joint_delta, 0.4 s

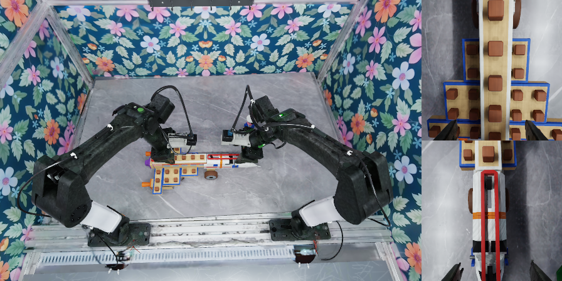R joints 26 81 61 -50 -27 -58, 238 -101 148, 4 52 -85, 100 -2 3, 63. L joints -31 85 70 -64 13 59, 236 125 153, 3 -28 -96, -100 1 -3, 59. Camera -148 10 877, 51 -2 -86, -3 -100 1

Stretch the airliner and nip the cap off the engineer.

R500502497501479502501 L498511502490485496501
